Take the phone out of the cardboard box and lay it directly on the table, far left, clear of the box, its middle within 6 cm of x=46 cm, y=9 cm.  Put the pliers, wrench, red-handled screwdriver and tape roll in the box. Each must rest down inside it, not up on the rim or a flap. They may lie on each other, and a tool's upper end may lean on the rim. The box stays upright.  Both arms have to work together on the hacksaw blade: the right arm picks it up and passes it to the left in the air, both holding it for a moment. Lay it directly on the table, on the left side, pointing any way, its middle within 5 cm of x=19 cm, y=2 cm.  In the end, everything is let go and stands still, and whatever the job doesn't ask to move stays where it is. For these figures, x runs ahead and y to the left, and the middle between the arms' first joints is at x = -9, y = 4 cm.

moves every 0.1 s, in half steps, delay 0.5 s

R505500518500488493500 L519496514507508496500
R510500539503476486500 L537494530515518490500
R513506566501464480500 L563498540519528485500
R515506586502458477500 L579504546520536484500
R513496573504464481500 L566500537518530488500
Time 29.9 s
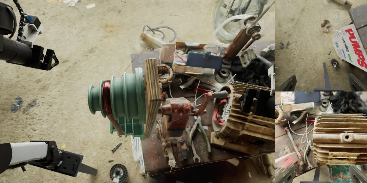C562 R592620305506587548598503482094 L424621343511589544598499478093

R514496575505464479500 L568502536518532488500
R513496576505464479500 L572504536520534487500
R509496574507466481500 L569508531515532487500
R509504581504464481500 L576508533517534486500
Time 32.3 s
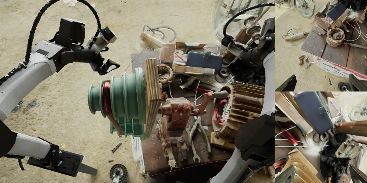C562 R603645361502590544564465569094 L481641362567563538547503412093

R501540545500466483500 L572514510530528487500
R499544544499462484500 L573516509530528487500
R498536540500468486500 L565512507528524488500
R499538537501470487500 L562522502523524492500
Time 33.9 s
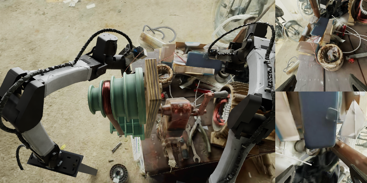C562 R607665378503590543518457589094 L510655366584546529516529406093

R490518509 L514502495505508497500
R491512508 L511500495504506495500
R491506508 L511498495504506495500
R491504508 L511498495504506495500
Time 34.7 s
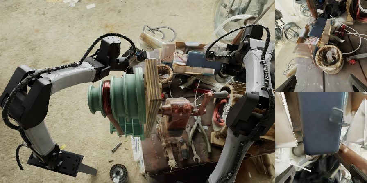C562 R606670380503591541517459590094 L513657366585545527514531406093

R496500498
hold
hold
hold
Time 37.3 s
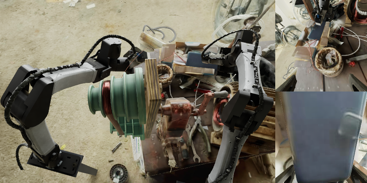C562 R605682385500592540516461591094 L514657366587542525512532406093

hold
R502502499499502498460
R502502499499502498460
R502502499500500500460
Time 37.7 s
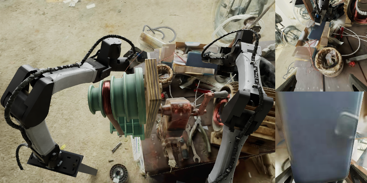C562 R605681385501591541517459590094 L514657366587542525512532406093

R502502499500500500460
R502502499500500500460
hold
hold
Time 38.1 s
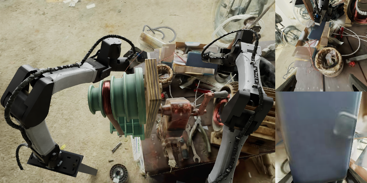C562 R605681386501591541517459590076 L514657366587542525512532406093

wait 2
R507500496499502498490
R510498493
R514498488497504499490
R517496486
R515496487
R509496489
R509496489
R509496489
R509496489
R509496489
R509496489
R508496490
R508496490
R508496490
R508496490
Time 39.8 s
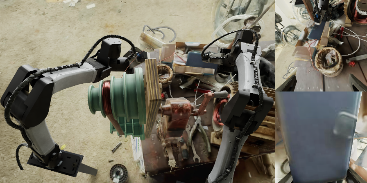C562 R605681386501591541517459590076 L514657366587542525512532406093

R506496491
R506496494
R506494494
R504494495
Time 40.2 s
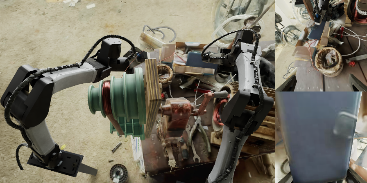C562 R605681386500591541517459590076 L514657366587542525512532406093

R503496498
R500496500
R498496504
R498496504
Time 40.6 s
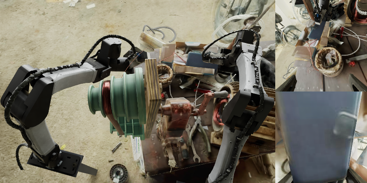C562 R606681385500591541518460590076 L514657366587542525512532406093

R498496504
R498496504
R498496504
R498496504
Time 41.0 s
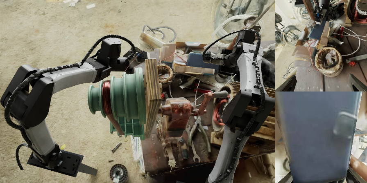C562 R607681384501592540518460590076 L514657366587542525512532406093

R498496504
R498496504
R498488504
R498482504504500499490
R497466507509500499490
R496450512513498498490
R496428515518496498490
R493408519524496496490 L498500501498498501500
R488382522529492497490 L505500504
R481364525534488497490 L512500507498496501500
R463366517531476496490 L524498508
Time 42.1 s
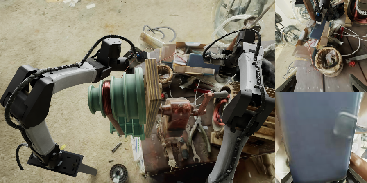C562 R608681382503593538519463591076 L514657366587542525512532406093

R444374506527466497490 L536498510
R418396497519460499490 L538494513
R397416494513460505490 L536492514502498499500
R390436497510460508490 L531488513
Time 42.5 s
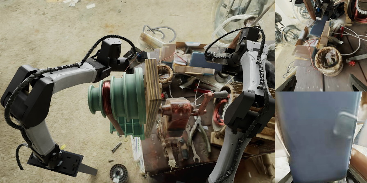C562 R609672381506591540518459590076 L514658366586543526512532406093

R376452499508462509490 L529488514
R379466499507464510490 L528490513501500497500
R392468501508468512490 L525492512
R407464505511474512490 L524492510
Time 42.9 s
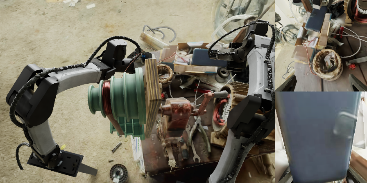C562 R606660377506590543507457590076 L519659365586544525511532406093

R427464510512480511490 L518492509
R435464510514482510490 L518490509
R436466512514482510490 L519490511
R436466512514482510490 L519490511
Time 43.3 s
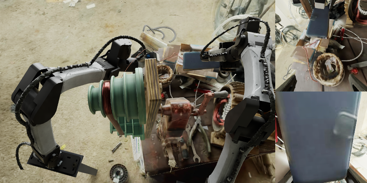C562 R592658374500592539495461592076 L523659366586544525511533406093

R438464515515482512490 L518490509
R440466514515482512490 L516490509
R441468513512482511490 L517490510
R441468513512484511490 L517490510
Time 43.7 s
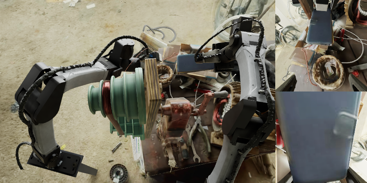C562 R587658372498593537491463592076 L525659366586544525510533406093

R441466516513484513490 L516492509
R446466517515486512490 L513492508
R453464520515486512490 L508492509
R457464519515488512490 L507492510
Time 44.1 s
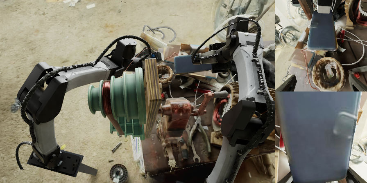C562 R584657371497593537489463592076 L527659366586544525510533406093

R459464518515488512490 L507492510
R458464521518488512490 L507492510
R460464522518488512490 L506492508
R461466521517488510490 L503494505
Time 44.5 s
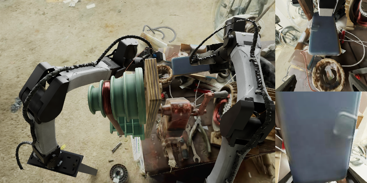C562 R582657370496593535487464593076 L528659366586544525510533406093

R471476517513492508490 L502496503
R485488513509496506490
R496496508
R502502503
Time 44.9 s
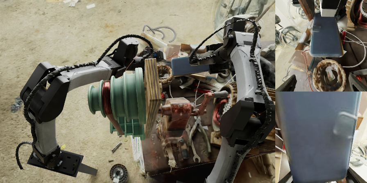C562 R580656371495593537486463592076 L529658367586543525511533406093

R504504499
R505504497
R505504497
R503504498
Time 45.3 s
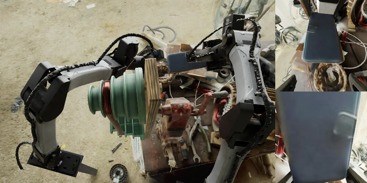C562 R576653373489590542484457589076 L529658368587543526512532406093

hold
hold
hold
L518500502503500501500
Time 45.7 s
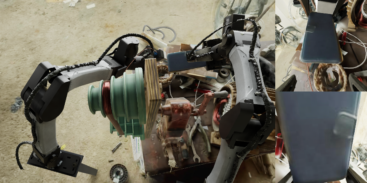C562 R576653373489590542484457589076 L529658368586543526512532406093

L534498504504500502500
L538498503
L536502500
L527504501
L522506504
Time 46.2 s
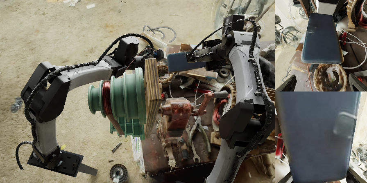C562 R576653373489590542484457589076 L529658368586543526512533406093

L518506502
L514506500
L514504500
L517502500
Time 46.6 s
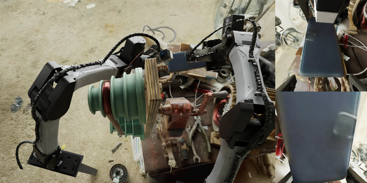C562 R576653373489590542484457589076 L536657369586543526511535407093

L520502501
L514502500
L508504497
L502504499
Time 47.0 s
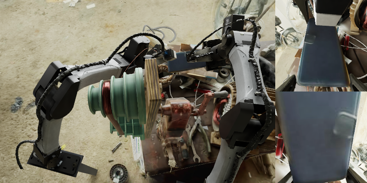C562 R576653373489590542484457589076 L539657369586543526511535407093

hold
hold
hold
hold
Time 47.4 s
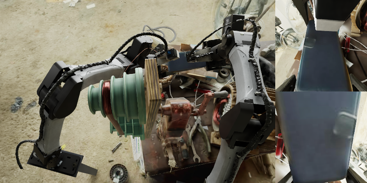C562 R576653373489590542484457589076 L541657369586543526511535407093

L502502499500500500460
L502500499500500500460
L502500499500500500460
L502500499500500500460
L502500499500500500460
hold
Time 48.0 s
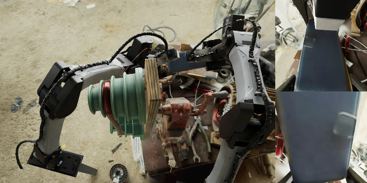C562 R576653373490590542484457589076 L541658369586544526511534407087

hold
hold
hold
R500500500500498500519
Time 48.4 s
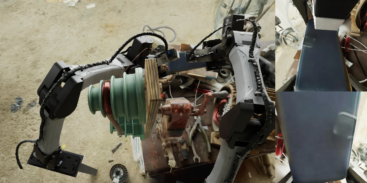C562 R576653373490590542484457589076 L541658369586544526511534407087

R500500500500498500519
R500500500500498500517
R499506498 L501484502
R500508500 L503474501506504494490
R500506500 L503472501506504494490
R516502506499502503500 L487470502507504493490
R534498511503506508500 L469468504508504490490
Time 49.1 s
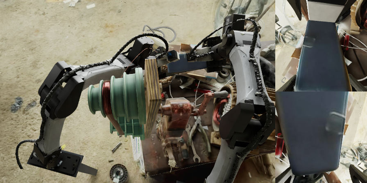C562 R576652373489590542484456589093 L541661369584547526512532406087

R542494520507518514500 L459472504503496491490
R549502527509532520500 L450480500497488492490
R533522506500542529500 L456464510495476489490
R514532488496546534500 L462442518496466483490
R495540467490548538500 L465430526498462479490
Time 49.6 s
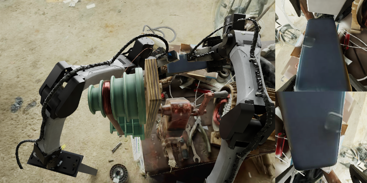C562 R577650373489589544485455588093 L540661370585546527512533406087

R488528460491548537500 L463428527500460478490
R480518460492550539460 L460436527500458478490
R471520457492550539460 L457446526498458479490
R461528449489550541460 L453450527498456479490
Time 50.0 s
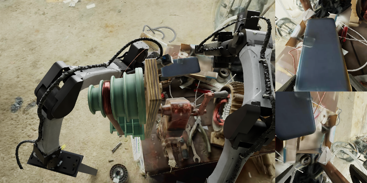C562 R583649375487586550504450586093 L534668368581551528517525405087

R459536443487548542474 L452450530497456478490
R450538440486546543484 L452448530500454478490
R446538438486546543500 L452446530502454477490
R448540434486546541500 L451446531502454477490
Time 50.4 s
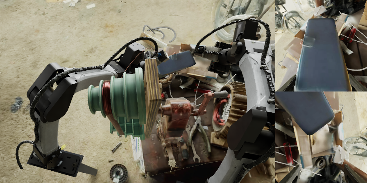C562 R580651367484585550532456584054 L528666369577551539535519408087

R450542430486546541500 L447448533503454476490
R467534455488536529500 L461446528505464479490
R473532453488536529500 L460448527508464480490
R474536447487540531500 L457450526507462478490
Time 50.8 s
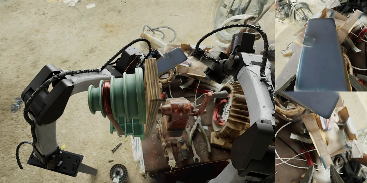C562 R574654356479584549557469576029 L522668370569552550552512415087

R477540448485532524500 L461450524509468482490
R476538444484534523500 L457452526507466481490
R480540441485540524500 L456454527508462480490
R486542447485532520500 L461452524509468482490
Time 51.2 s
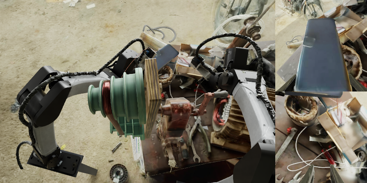C562 R568657346476583550574482565029 L517669372563552558565506424087

R489542440483538518500 L456458525509464482490
R492540438483544518500 L453462527509462482490
R493550418479552519500 L446468527507456481490
R498548412478556517500 L441472527507452481490
